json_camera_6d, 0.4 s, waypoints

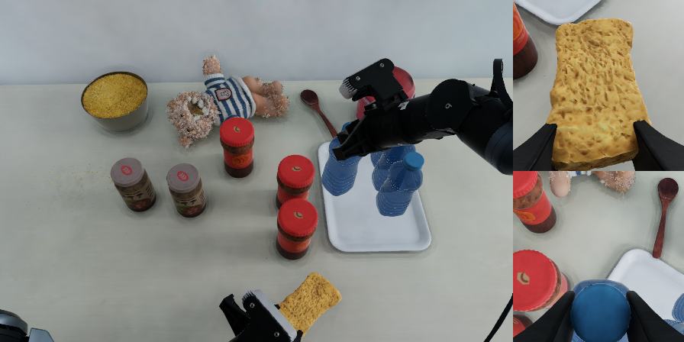R 160 -63 631, -35 1 94, 82 -48 31, 32. L 50 237 591, 62 -14 78, 66 63 -41, 44. Camera 702, 0 -55 -84
{"right": {"position": [0.160, -0.063, 0.631], "rotation": [-0.451, -0.879, -0.157, 0.821, -0.477, 0.314], "gripper": 0.032}, "left": {"position": [0.050, 0.237, 0.591], "rotation": [0.432, -0.766, -0.477, 0.659, 0.629, -0.412], "gripper": 0.044}}

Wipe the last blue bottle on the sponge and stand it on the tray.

{"right": {"position": [0.156, 0.024, 0.519], "rotation": [-0.499, -0.844, -0.197, 0.769, -0.536, 0.350], "gripper": 0.000}, "left": {"position": [0.051, 0.236, 0.591], "rotation": [0.434, -0.766, -0.474, 0.659, 0.629, -0.413], "gripper": 0.000}}
